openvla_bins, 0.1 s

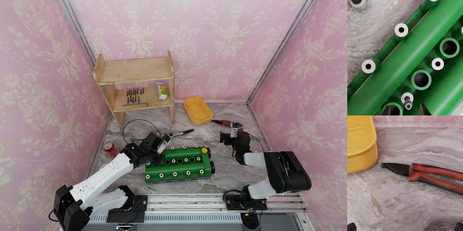R 356 114 934, -3 -42 91, 100 -1 3, 95. L -70 215 765, 31 29 91, 76 51 -42, 30. Camera 885, 0 -63 -77

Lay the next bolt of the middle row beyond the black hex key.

128 128 128 128 128 128 255 127 134 133 126 127 128 80
